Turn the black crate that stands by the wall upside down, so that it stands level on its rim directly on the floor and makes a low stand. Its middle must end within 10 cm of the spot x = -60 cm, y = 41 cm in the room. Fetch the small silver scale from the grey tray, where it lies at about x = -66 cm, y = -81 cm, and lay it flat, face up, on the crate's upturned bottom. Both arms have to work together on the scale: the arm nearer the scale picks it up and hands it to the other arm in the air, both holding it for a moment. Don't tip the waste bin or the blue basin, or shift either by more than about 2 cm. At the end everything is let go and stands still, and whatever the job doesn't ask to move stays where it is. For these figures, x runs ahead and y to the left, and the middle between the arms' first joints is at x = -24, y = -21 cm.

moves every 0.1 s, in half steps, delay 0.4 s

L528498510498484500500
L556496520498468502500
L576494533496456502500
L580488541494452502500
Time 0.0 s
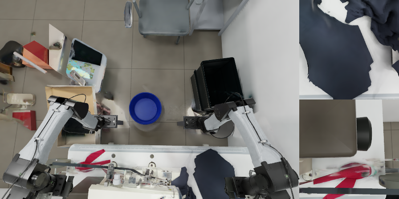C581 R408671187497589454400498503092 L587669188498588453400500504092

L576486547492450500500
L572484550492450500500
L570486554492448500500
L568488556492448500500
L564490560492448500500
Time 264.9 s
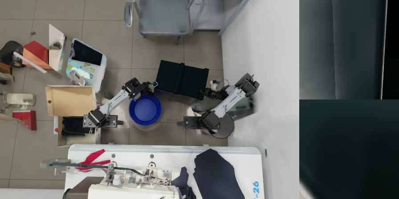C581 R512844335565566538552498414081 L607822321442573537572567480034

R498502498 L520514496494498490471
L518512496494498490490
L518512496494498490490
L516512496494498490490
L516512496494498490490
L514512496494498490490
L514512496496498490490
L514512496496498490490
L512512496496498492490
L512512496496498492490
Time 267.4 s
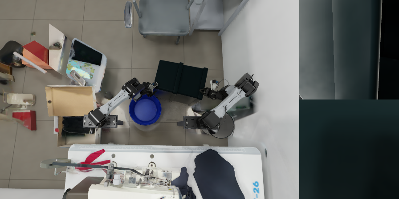C581 R512844334565566538552498415072 L605820322439569539568570481029

R498502500502500500495 L510510494496498492490
R498502502502498500495 L510510494496498492490
R498502502502498502495 L510510494494498492490
R496502502502498502495 L510510494494498492490
R496502504502496500495 L510510494496498492490
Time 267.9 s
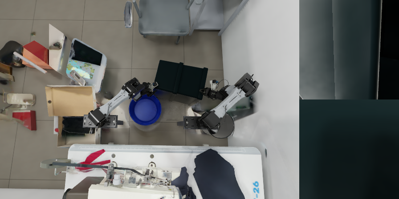C581 R512844334566566537551497414064 L605820322439569539568570481029

R496502506502496502495 L510510494496498492490
R494502506502496502495 L510510494494498492490
R494502506502496502495 L510510494494498492490
R494502506502496502495 L510510494496498492490
R496500506502496500495 L510510494496498492490
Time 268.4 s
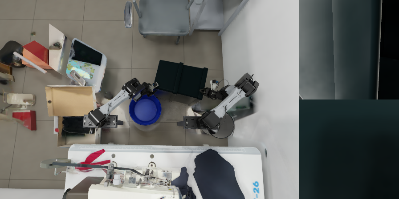C581 R513844333566566536550497413056 L605820322439569539568570481029

R496500506502496500495 L510510494494498492490
R496500506502496502495 L510510494494498492490
R496500508502498502495 L510510494496498492490
R498500508502498500495 L510510494496498492490
R498500506502498500508 L510510494496498492490
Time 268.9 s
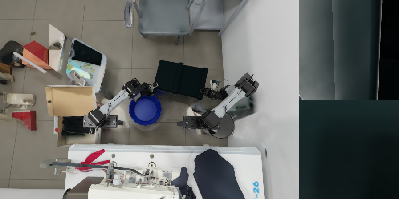C581 R512844333566566536550497413052 L605820322439569539568570481029

R498500506 L510510494494498492490
R498500508 L510510494494498492490
R498500506 L510510494496498492490
R498500506 L510510494496498492490
R498500506 L510510494494498492490
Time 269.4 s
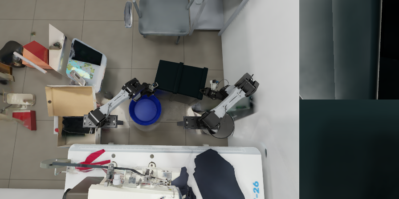C581 R512844333566566536550497414049 L605820322439569539568570481029

R498500506 L508512492494498492490
R498500506 L510510494496498492490
R498500506 L510510494496498492490
R498500506 L508510494494498492490
R498500506 L510510494494498492490
R498500506 L510510492496498492490
R498500506 L510510494496498492490
R504494506 L510508494496500496490
R510490506504500498500 L510506496498502498490
R516484510 L518510494
R522478510506502498500 L522512492498504500490
R528474510506502498500 L528516488
R530470510 L530518484
R532466510504502500500 L530516484498506500490
R534460508 L528512484498504502490
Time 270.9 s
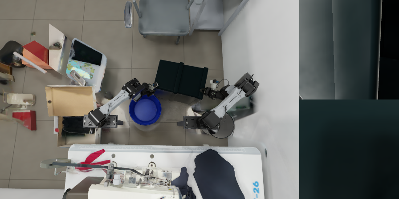C581 R513844333566565537551498414048 L606820323439569539568570481029

R538456506504502502508 L530510484
R538452506 L532508484498504502490
R540450506 L530506482498506502490
R540448508504502500500 L530504480500506502490
R538452508502504498508 L522504480498506504490
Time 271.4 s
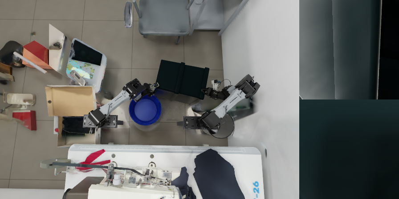C581 R514843333565565539551500414048 L609821323438568539567572482029

R538454504 L518504480500506504490
R538456500500506498500 L514504480500506506490
R536458498500506498500 L510504478500506506490
R540454498500506498508 L510504478500506506490
R540454496500506498500 L510504476500506508490
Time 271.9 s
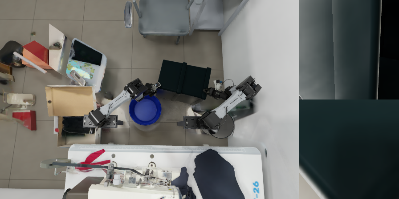C581 R516841334562567541552504415046 L613822323437568539567572482029

R538456496500508496500 L506504478500506508490
R536460496498508494500 L502504478500506508490
R532464496498508494508 L496504478500506508490
R532464496498508494500 L496504480500506508490
R532464496498508494500 L494504480500506508490
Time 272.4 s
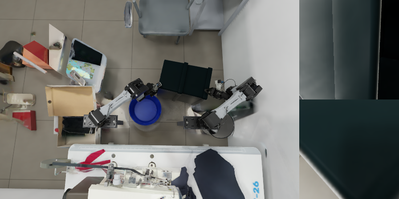C581 R517839334560568542553506415044 L616822323437567539566573482029

R532464498498508494500 L494504478500506508490
R530468498498508494508 L494504478500506508490
R528472498500506492500 L494504478500506508490
R526478500500506492500 L492504480500506508490
R520482502500504494508 L490504480500506508490
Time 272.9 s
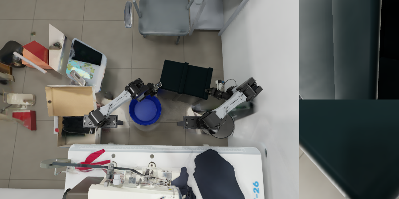C581 R518838334559569542552507415043 L617822323437567539566573482029

R516486502 L490504480500504508490
R516488502 L490504480500504508490
R512490504502500496508 L488504480500504508490
R508494504 L486504480500504508490
R504496504 L486504480500504508490
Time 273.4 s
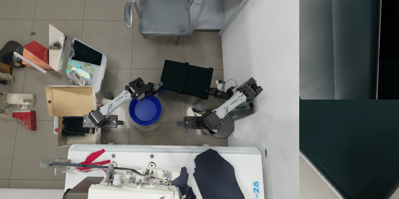C581 R519836334561569540551505414040 L617822323437567539566573482029

R502498504500500500508 L484504482500504508490
R502498504 L484504482500504508490
L484504482500504506490
R498502502500498500508 L482504484500502506490
L482504484498502506490
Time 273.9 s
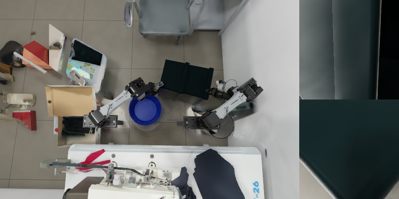C581 R521834334562567540551505414038 L618822323438567540566573481029

R496504500 L480504486498502506490
R496504502500500500508 L480504486498502506490
R496504502 L480504484498502506490
R498504500 L480504484498500506490
R498504498500500502508 L480504484498500506490
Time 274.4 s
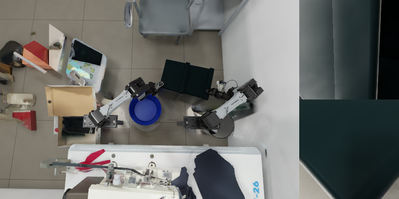C581 R521834334563567540550504414036 L618822322438567541566573481029

R498504498 L480504486498500506490
R498504500 L480504486498500506490
R498504500500500500508 L480504486498500506490
R498504500 L480504486498500506490
R498504500 L480504486498500506490
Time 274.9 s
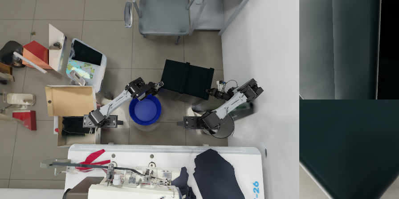C581 R522834334563567539550504414033 L618822322438567541566573481029

R496504500 L480504486498500506490
R498504500 L480504486498500506490
R496504498500500502505 L480504486498500506490
R496504500 L480504486498500506490
R496504500502498502505 L480504486498500506490
R494504502502498502505 L480504486498500506490
R494504502 L480504486498500506490
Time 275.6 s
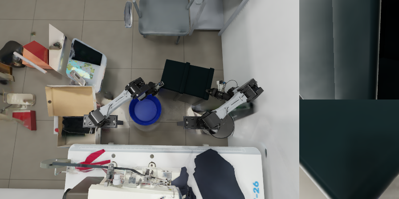C581 R522834333563567539550504413031 L619822322438567541566573481029

R492504502502498502505 L480504486498500506490
R492504502 L480504486498500506490
R492504502 L480504486
R492506500500498502505 L478504486
R494504500 L478504486
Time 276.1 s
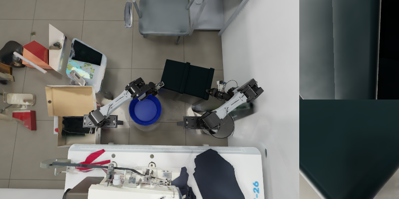C581 R522834333563567539549504413024 L619822322438567541565573481029

R494504500 L478504488
R494506498498500500505 L478504488
R494506498 L478504488
R494506498 L478504488
R494506496498500500505 L478504490
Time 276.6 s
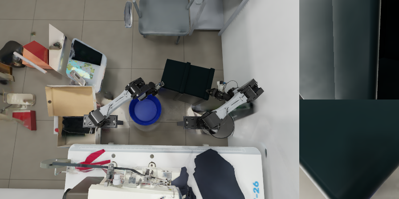C581 R522833334563567540550505413019 L619822322438566542565573480028

R496506496 L478504490
R496506496 L480504492
R496506494498502500505 L480504492
R496506494 L480504492
R496506494 L480504492
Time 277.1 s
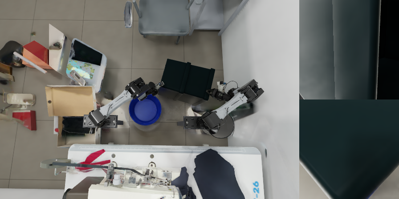C581 R522833334563567540550505414017 L619822321438566543565574480028

R498506494 L482504494
R498506494498502502505 L484504492
R498506494 L484504492
R498506494 L484504494
R498504494 L486504494
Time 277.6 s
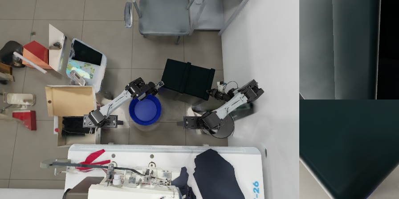C581 R522833334563566541551505414014 L619822321438566543564574479028

R498504494 L488504494
R498504494 L488504496
R498504494 L488504496
R498504494 L490504496
R498504494 L490504496
R498504494 L490504496
R498504494 L490504496
R498504494 L490504496
R498504494 L490504496
R498504494 L490504496
R498504494 L490504496
R498506494 L490504496
R498504494498502502490 L490504496
R498504494 L490504496
R498500490498502500491 L490504496
R504496490 L490504498
R504498488 L490504498
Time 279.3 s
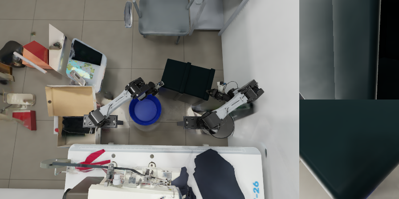C581 R522833334563566541551505414014 L619822321438566543564574479028

R504498488 L490504498
R504498488 L490504498
R504498488 L490504498
R504498488 L490504498
R504498490 L490504498
R504498490 L490504496
R504498490 L490504496
R502498492 L490504498
R502500492 L490504498
R502500494 L490504496
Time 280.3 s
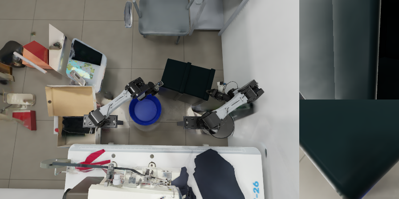C581 R521834334562567541551505414000 L619822321438566543564574479028

R500500494 L488504496
R500500496 L490504498
L490504498
L490504498
L490504498
L490504498
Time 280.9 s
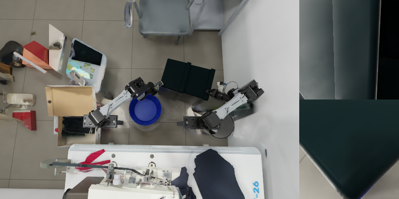C581 R521834334562566541551505414000 L619822321438566543564574479028

L490504498
L488504496
R470496492498500500540 L492502498
R442488484496502500540 L498502498500498500490
R438488484496502498532 L500502500
R430486494496502498539
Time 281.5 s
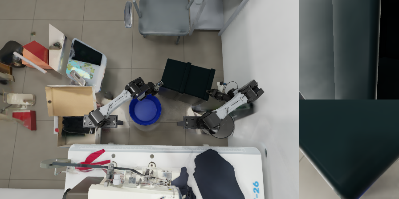C581 R521833334563566540551504414000 L619822321438566543564574479028

R428482496498504498534
R438480498500504498514
R436480502500506498512 L488498500500498496490
R432478502502506498512 L478494502500498494490
R436478504502506498506 L474492504498496494490
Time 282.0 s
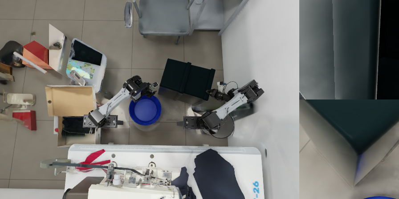C581 R510831330563568538551501414070 L619822321438566543564574479028

R434478506502506498500 L466490510498494490490
R432476508504506498500 L456488514496490488490
R442476510504506496500 L456490512496490488490
R438478508504506498500 L452494510496488488490
R434476506504508498500 L448498506496486486490
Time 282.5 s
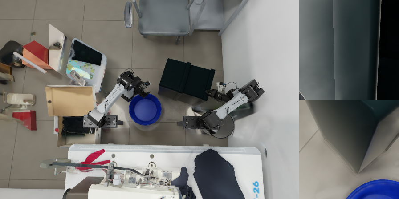C581 R495827331563568537551499414089 L617821320440567544565573478028

R500500500500500500500 L500500500500500500490
R500500500 L500500500
R508506492 L514500510502498494490
R490506496 L514500512502498494490
R490506502 L512500512502498494490
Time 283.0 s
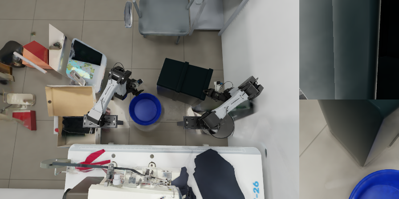C581 R482822333563568537552498414089 L611818321442569543566571475027

R492506500 L512500510502498494490
R492506500 L512500510502498494490
R492506500 L504498510502496496490
R492504500 L498496510502496496490
R494506498 L492492510502494496490
R496506498 L488490512502494496490
R498504496 L480488512504492498490
R496506496 L476484514504490498490
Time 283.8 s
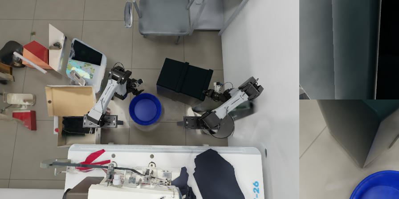C581 R483822333564567537551499414089 L611819319441568542565572475026

R498506496 L472484514504490500490
R498504496 L466482514504488500490
R496506494 L462482516504486500490
R498506494 L458482516504484502490
R498504496 L458484518504486502490
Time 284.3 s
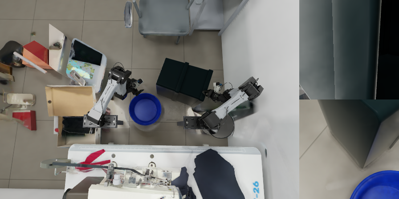C581 R482822334564567537551499414089 L610818319441568543565572474026

R496506494 L458484520506486500490
R496506494 L458484522506488500490
R498506496 L460484524508488500490
R498504496 L464484528508490500490
L500500500500500500490
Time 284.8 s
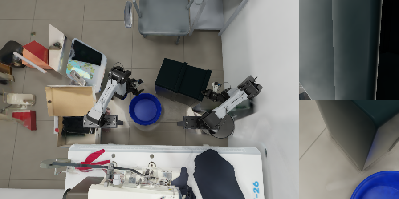C581 R482822334564567537551499414089 L607818319440569541565572474026

L500500500500500500490
L506500504
L506500506
L504500506
L498500510502496498504
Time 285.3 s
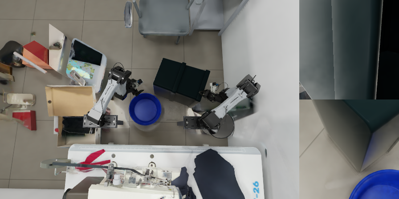C581 R482822333564568537551498414089 L603818318440569540565572474026

L490500514
L480498520500492500500
L468498528500488500500
L456498536500486500500
L444500542502486500500
L500500500500500500500
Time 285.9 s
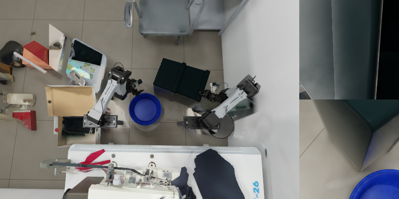C581 R482822333563568537552499414089 L603818317440569540565572474026

L500500500500500500500
L508500508
L506498508
L506498508
L506498508502496498540
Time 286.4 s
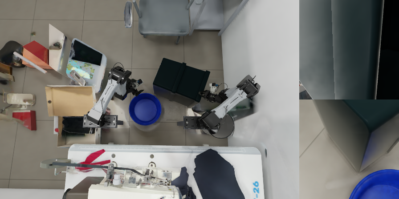C581 R482822333563568537552499414089 L602819317440569540564572473026

L506498508502496498540
L502490518506504504534
L496470540516512514514
L494464548520516520507
L494460550522516522500
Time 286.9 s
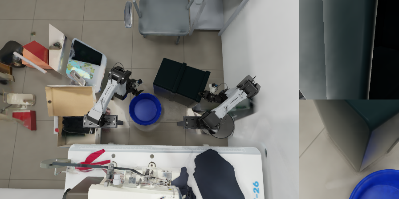C581 R482822333563568537552499414089 L603821314442574534570567473054

L498462552524516520500
L500464550524514518500
L500466546524512516500
L500470540522510514500
L500472534518508512500
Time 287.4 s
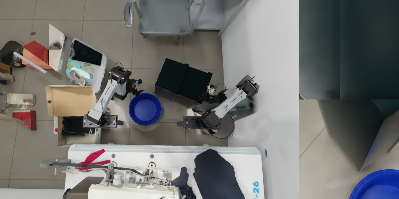C581 R482822333563568537552499414089 L603823311444578528573563472077

L502476528516506508500
L504482520512504506500
L504486514508502502500
L506490510
L506494506
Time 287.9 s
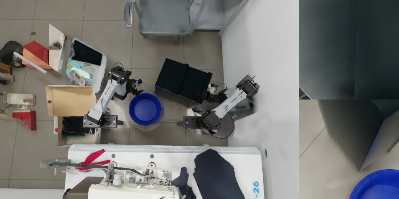C581 R482822333563568537552499414089 L602821314441573535567568472077

L502496500
hold
L498502496
L498502496
L498502496
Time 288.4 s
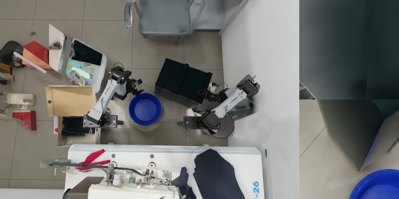C581 R482822333563568537552499414089 L602819317440570539565571474077

L498502496
L498502496
L498502496
hold
hold
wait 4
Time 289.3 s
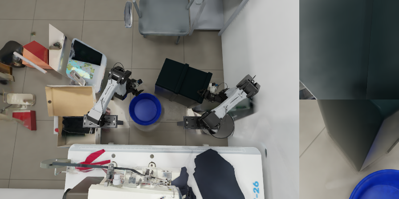C581 R482822333563568537552499414089 L602819317440570539566571474077

hold
L506500498492500488500
L510502496484498476500
L514500494476498466506
L516502494472500464506
L518504488468502462506
L518508484466504462500
L518508484466504460505
L522508486468504458500
L524506484468504458505
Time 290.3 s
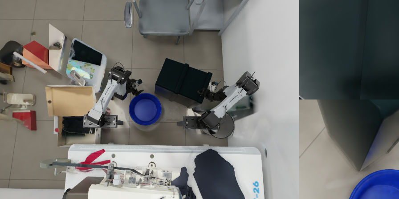C581 R482822333563568537552499414089 L604818316454583531578555471083

L526504484468506456500
L524510488478506468488
L520516492486506480488
L514520494492506488493
L508520496494504492500
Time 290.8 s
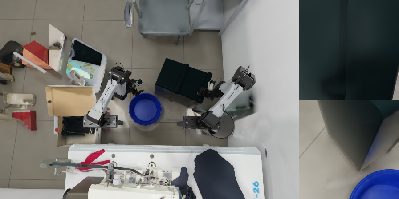C581 R482822333563568537552499414089 L606819314476596514589528465090

L504524498496502496494
L498530494496502498494
L494528490496500500493
L488528484494500502495
L488524482492500502500
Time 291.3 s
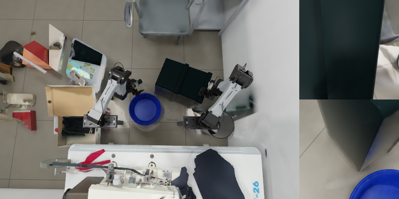C581 R482822333563568537552499414089 L610820314488599509591515462078

L488524482492500500500
L490524482492500500500
L488524482492500502500
L488524484492500502500
L488524484494500500500
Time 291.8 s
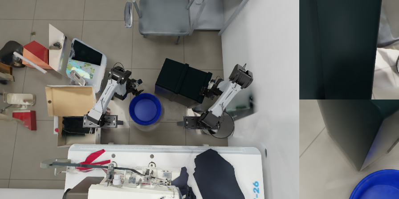C581 R482822333563568537552499414089 L610820315488599510591515462070

L488524484494500500500
L488524482494500500500
L488524482494500500500
L488524482494500500500
L488524482494500500500
L488524482494500500500
L488524482494500500494
L488524482494500500494
L490524482492500500488
L492524480492502498488
L496524480492502496488
L502524478490502494488
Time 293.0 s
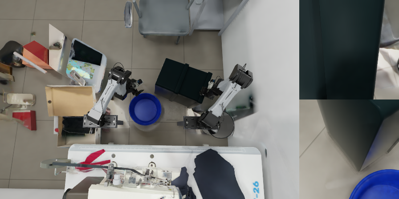C581 R482822333563568537552499414089 L610820316487599511591516462066

L504524476488502492488
L506524476488500492488
L504522474488498492488
L502522476488498492488
L498524476490498492488
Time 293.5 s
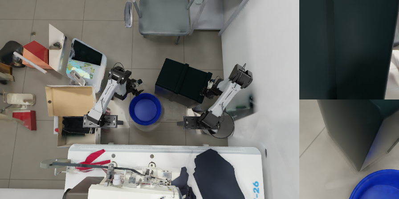C581 R482822333563568537552499414089 L608820316484598512590520462048

L496520476490496494488
L492520476490496494488
L490520476490496496488
L488516476490494496488
L500500500500500500488
